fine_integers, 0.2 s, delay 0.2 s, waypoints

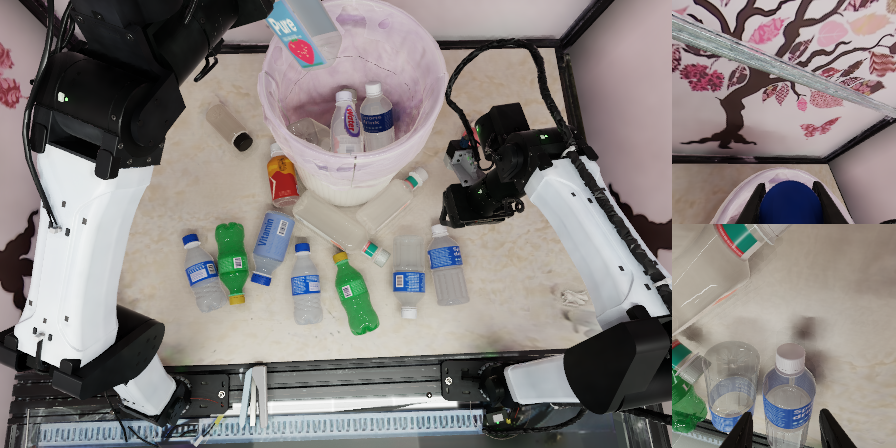R 305 -232 108, -10 19 -98, 12 -97 -20, 44. L 521 67 450, 89 -40 -24, -23 -83 51, 30. Camera 155 -2 759, 22 -1 -98, -4 -100 1
30493,-23216,10840,-29350,-1923,1312,4433,52062,6721,44998,21012,1426,14497,2996

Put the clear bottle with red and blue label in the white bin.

30450,-23186,10846,-29335,-1786,1458,4432,52329,2428,40562,21591,1115,13177,20
